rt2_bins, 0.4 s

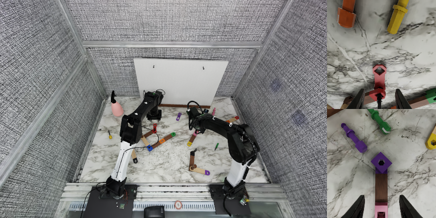R 397 -199 64, 44 -29 -85, -55 -83 0, 50. L 439 121 67, -1 -1 -100, 0 -100 1, 44. Camera -124 59 886, 64 0 -77, 0 -100 0

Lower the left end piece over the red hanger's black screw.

0 128 128 128 128 128 128 117 128 128 127 128 128 128 134
